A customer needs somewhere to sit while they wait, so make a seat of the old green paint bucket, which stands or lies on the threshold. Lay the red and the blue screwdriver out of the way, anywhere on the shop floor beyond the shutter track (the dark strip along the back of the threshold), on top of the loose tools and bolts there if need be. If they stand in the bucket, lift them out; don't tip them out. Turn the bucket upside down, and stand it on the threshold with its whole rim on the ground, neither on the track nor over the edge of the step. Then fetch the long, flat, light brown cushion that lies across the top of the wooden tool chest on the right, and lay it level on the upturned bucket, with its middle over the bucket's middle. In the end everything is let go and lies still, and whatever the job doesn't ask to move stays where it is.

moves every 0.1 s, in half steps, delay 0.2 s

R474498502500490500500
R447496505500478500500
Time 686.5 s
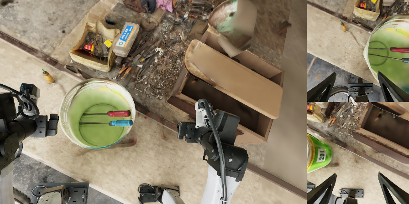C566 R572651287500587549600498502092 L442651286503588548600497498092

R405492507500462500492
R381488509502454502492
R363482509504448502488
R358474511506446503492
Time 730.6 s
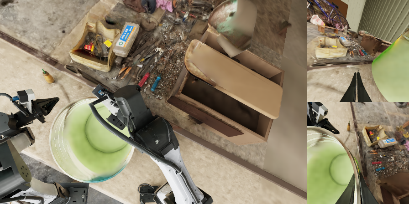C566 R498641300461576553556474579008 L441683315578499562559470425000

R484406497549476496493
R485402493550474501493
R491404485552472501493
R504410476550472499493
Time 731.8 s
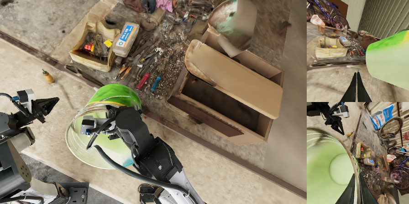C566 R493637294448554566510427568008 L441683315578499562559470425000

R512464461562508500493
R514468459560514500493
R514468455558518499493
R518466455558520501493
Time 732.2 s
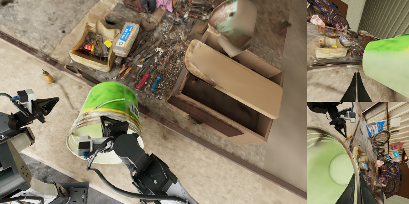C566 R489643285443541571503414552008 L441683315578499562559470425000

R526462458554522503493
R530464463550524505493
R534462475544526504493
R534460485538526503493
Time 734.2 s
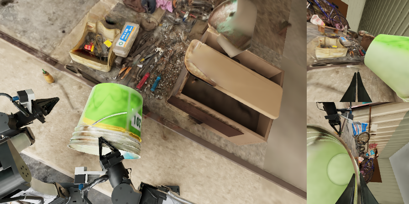C566 R489646271451510587504401514008 L441683315578499562559470425000

R494504497
R494504497
R496504500
hold
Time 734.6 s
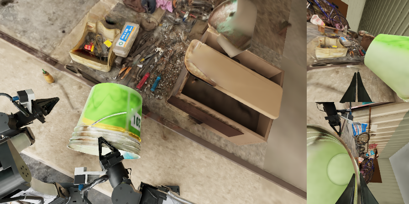C566 R489646271451510586504401514008 L441683315578499562559470425000

hold
hold
hold
hold
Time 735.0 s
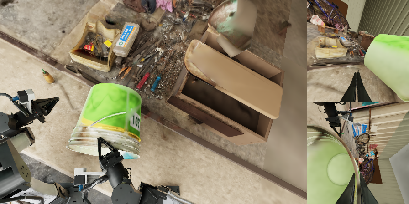C566 R489646270450510586504401514008 L441683315578499562559470425000

R502518502
R504536504
R504556504498502498493
R506586505495502491493
R508604505493502485493
R509602507493502485493
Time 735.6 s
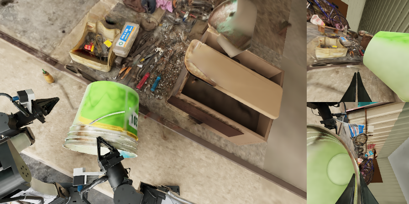C566 R488645270449505586510401512008 L441683315578499562559470425000

R508576505493502489493
R508554503495502491493
R508542501497500494539
R508540501497500492539
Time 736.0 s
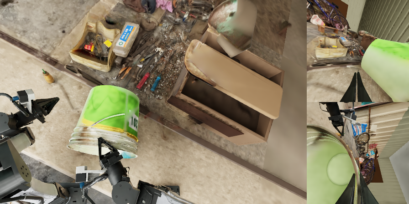C566 R488654271450509586507401514008 L441683315578499562559470425000

R506552497493500489523
R504560498489500489500
R504560498489500489500
R504558498491500489500
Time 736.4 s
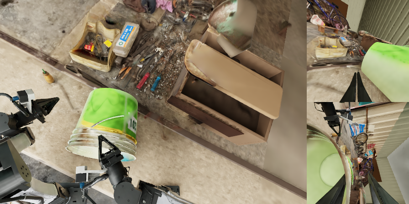C566 R489651271450505587509401511046 L441683315578499562559470425000

R502548500493500491500
R502530500494502495500
R500522500
R500516502
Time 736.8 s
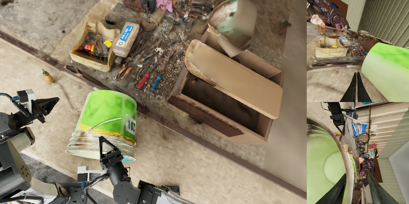C566 R489656271450509586506401514046 L441683315578499562559470425000

R498512500
R498510500
R498508500
R498506500
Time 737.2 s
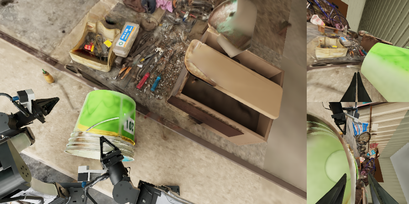C566 R490657271451510587506401515046 L441683315578499562559470425000

hold
hold
hold
hold
